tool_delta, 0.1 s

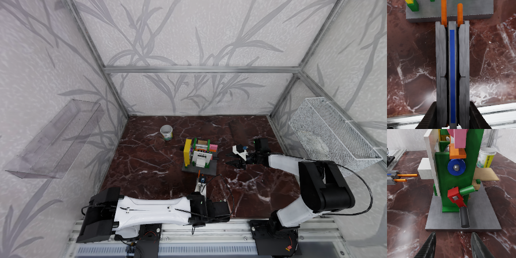R 191 690 359, -93 34 15, 16 0 99, 44. L 20 689 152, 1 90 44, 98 7 -17, 36. Camera 800, 0 77 64, 100 0 0

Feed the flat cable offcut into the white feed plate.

R500500500500500500501 L494497498500497500489
